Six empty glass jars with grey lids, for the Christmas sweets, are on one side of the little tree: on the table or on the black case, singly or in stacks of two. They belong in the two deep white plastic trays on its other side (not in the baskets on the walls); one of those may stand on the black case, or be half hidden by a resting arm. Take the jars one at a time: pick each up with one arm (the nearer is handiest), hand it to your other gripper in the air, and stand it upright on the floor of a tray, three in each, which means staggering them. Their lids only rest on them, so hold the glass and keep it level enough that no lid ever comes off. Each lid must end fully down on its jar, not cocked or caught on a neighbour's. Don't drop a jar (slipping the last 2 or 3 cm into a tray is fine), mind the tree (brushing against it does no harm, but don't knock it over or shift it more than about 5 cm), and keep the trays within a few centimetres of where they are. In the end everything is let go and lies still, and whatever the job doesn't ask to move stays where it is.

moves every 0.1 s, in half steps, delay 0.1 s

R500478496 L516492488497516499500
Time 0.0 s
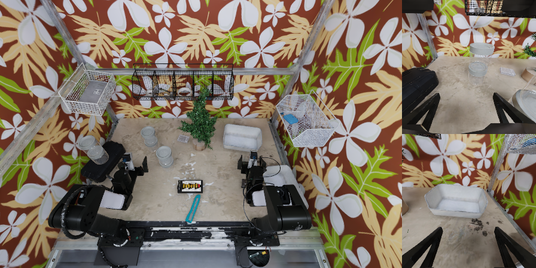C551 R569697371518519596598489483091 L415696369496516599600499504091

R498454492 L531484477496532500500
R484436477498498501500 L544480465491544501500
R474432467495498503500 L555488459486552504500
R462454455484496505500 L565512457476558507500
R459478445474496503500 L569526460470560508500
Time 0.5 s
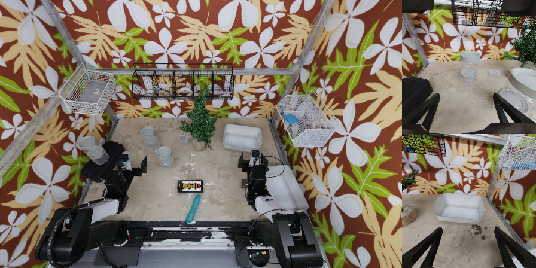C551 R566684367516514598598491485091 L419687365514513598599499486091

R462492439470496504500 L567532452470560508500
R464494435467498503500 L562524440473560509500
R470492437467498503500 L555522428479558508500
R477492441469498502500 L547520426481556507500
R490496450470500501500 L541518435484548505500
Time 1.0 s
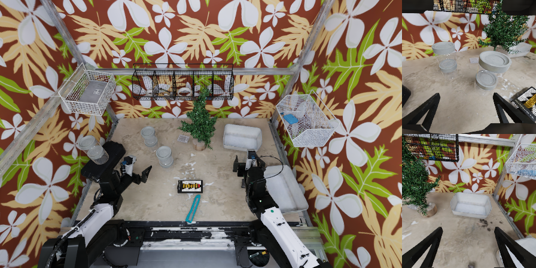C551 R556674356508523597600493494091 L428690355542527587590500456091

R505502453466498501500 L544514460488540503500
R513504460464496502500 L547508482492532502500
R514500461466494506500 L543500498497524502500
R509502472475494505500 L532494502499518503500
R499504475476494507500 L521488508503510501500
